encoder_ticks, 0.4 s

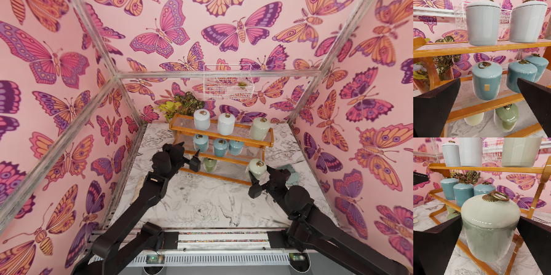R joints 47 31 21 0 22 4, 232 -151 229, 90 41 -16, 41 -91 -1, 71. L joints -21 60 36 14 10 1, 336 146 259, 85 -50 -16, -51 -86 0, 86. Camera -48 69 800, 63 0 -77, -1 -100 -1
2582,2402,2291,2046,2299,2095,71,1814,2729,2460,2208,2158,2065,86

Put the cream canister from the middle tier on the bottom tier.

2599,2377,2281,2032,2301,2095,58,1814,2729,2460,2208,2158,2065,86
